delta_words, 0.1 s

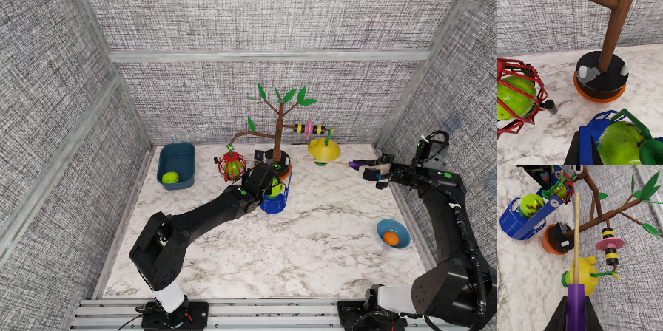R 332 572 479, -70 39 60, 9 -79 61, 16. L 33 691 530, 13 53 84, 99 -2 -14, 4. Camera 887, -1 77 64, 100 1 0

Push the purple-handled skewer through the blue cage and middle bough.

R right 0 tipaway 0 close 16 L left 1 up 11 near 3 tipnear 1 tipleft 1 close 4
